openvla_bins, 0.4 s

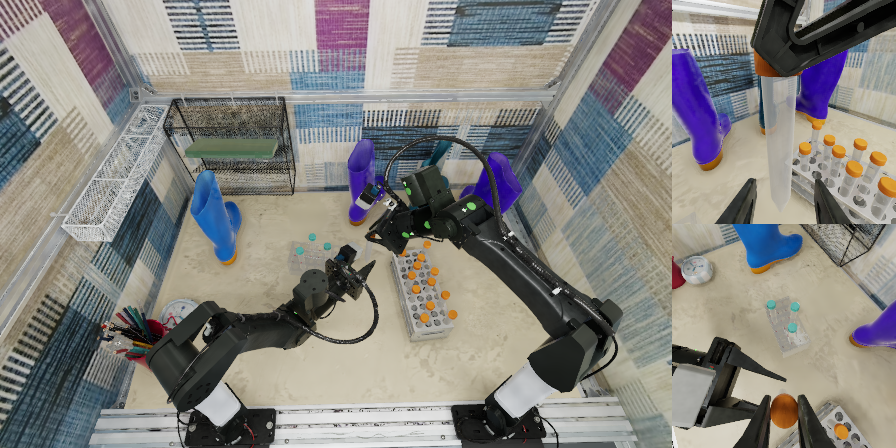R 83 21 752, -61 17 77, 48 -69 54, 20. L 71 86 815, 69 -54 48, 72 54 -43, 39. Camera 889, -1 -62 -78

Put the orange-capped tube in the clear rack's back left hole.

128 128 129 127 128 127 37 130 126 130 128 128 128 111
